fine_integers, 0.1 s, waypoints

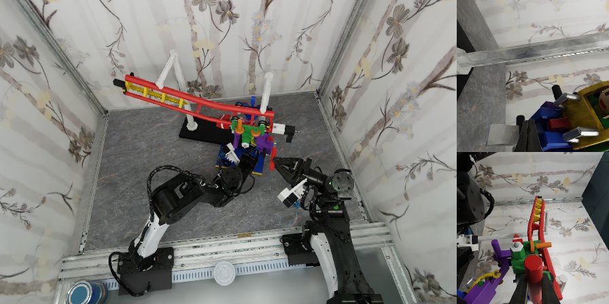R 196 -173 313, 50 86 12, -4 -12 99, 14. L 346 -148 149, 79 -61 6, -14 -9 99, 0. Camera -129 -4 961, 50 -3 -86, -10 -99 -2
19605,-17252,31291,5096,17919,20436,1421,34620,-14831,14858,14683,5776,8536,0

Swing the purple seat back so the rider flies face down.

19703,-17192,31362,4930,17898,20397,0,33979,-15756,16929,13696,5990,7925,0
